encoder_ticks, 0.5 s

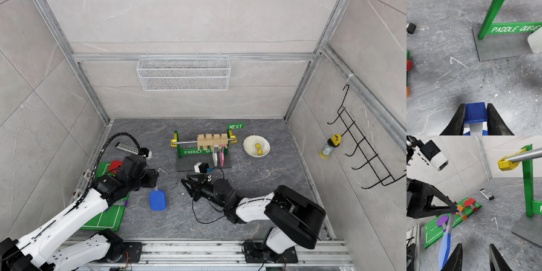R joints 52 87 22 60 -5 21, 239 29 164, 53 84 -11, 76 -53 -37, 32. L joints -32 58 45 -36 -6 -26, 258 166 169, 60 -26 -75, -14 -97 22, 26. Camera -128 -44 890, 64 0 -77, 0 -100 0
2644,3043,2297,2726,1986,2292,32,1689,2710,2555,1638,1981,1756,26

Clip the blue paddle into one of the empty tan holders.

2644,3043,2297,2726,1986,2292,32,1574,2746,2496,1986,1965,2011,0
